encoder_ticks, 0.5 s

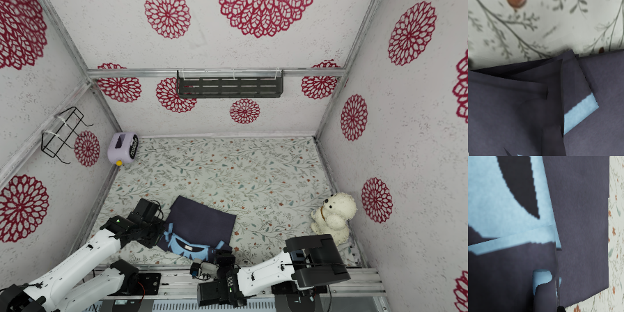R joints 98 91 40 -23 51 4, 88 -13 52, 75 28 -60, 65 -17 74, 12. L joints -26 54 31 -48 2 -91, 171 216 60, 30 -18 -94, 85 -39 35, 11. Camera -130 -67 875, 65 -1 -76, -1 -100 0
3165,3080,2502,1788,2624,2089,12,1756,2660,2403,1497,2075,1015,11

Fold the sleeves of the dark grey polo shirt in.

3159,3060,2501,1780,2626,2085,0,1767,2652,2416,1483,2088,1017,0
